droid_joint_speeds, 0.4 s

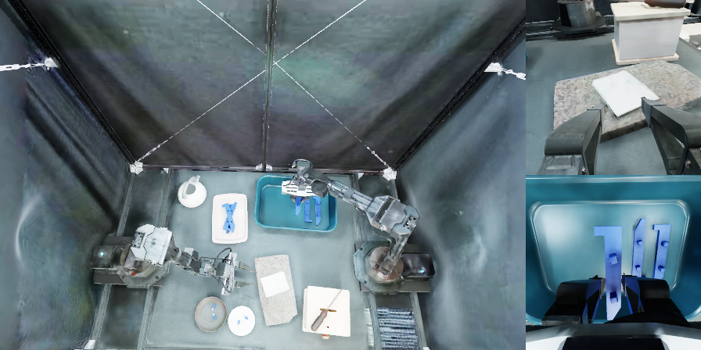R joints -39 13 6 1 71 57, 242 -141 113, -1 -1 -100, -7 -100 1, 19. L joints -7 23 57 0 -70 1, -60 34 70, -14 -97 -18, -99 14 0, 34. Camera -219 19 1258, 45 -1 -89, 2 -100 2

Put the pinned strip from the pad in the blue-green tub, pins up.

[0.00, 0.07, 0.11, 0.00, -0.18, 0.00, 1.00, 0.00, 0.00, 0.00, 0.00, 0.00, 0.00, 0.44]
